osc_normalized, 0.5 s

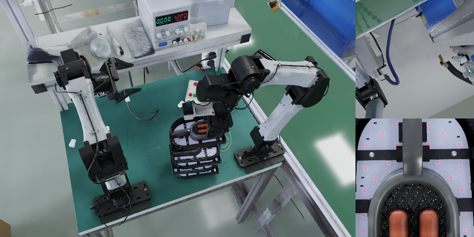R 30 -45 270, 7 30 -95, 97 -24 0, 60. L 224 137 364, 17 -94 -31, 88 1 47, 79. Camera -425 224 1031, 55 -20 -81, -34 -94 0

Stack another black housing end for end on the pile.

[-0.001, -0.002, -0.001, -0.007, 0.005, -0.009, 0.58, 0.002, 0.000, -0.001, -0.002, 0.006, 0.000, -0.67]
